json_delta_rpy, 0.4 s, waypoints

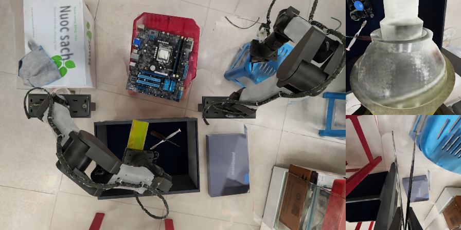R 189 -413 450, -23 6 -97, -18 -98 -2, 10. L -178 52 410, 20 24 -95, 21 94 28, 63. Camera -6 1 1354, -3 -11 -99, 1 -99 11

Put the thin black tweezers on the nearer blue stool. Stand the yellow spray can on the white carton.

{"right": {"position": {"x": -17.8, "y": -112.6, "z": -71.7}, "rotation": {"roll": -1.9, "pitch": -13.3, "yaw": 8.8}, "grip": 0.00}, "left": {"position": {"x": 74.5, "y": 16.7, "z": 96.3}, "rotation": {"roll": -7.3, "pitch": -11.3, "yaw": 37.4}, "grip": 0.25}}
